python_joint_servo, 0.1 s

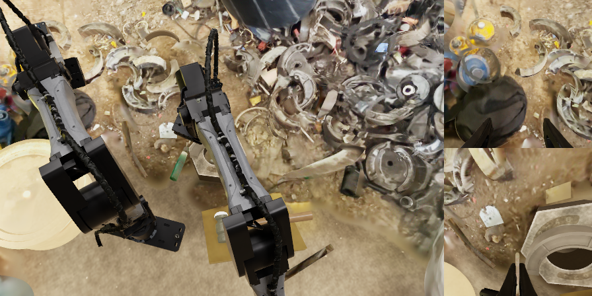R joints 35 128 118 -63 -6 41, 239 240 112, 5 29 -95, 34 -90 -26, 6. L joints 46 79 63 -36 6 10, 135 549 178, 29 55 -79, 86 -50 -3, 56. Camera -5 -50 928, 29 24 -93, 64 -77 0
right.servo_j([0.606, 2.237, 2.060, -1.108, -0.108, 0.716])
right.gripper.move(0.006)
left.servo_j([0.807, 1.388, 1.102, -0.629, 0.097, 0.177])
left.gripper.move(0.056)

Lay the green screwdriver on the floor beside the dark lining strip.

right.servo_j([0.735, 2.408, 2.329, -1.118, -0.158, 0.723])
right.gripper.move(0.000)
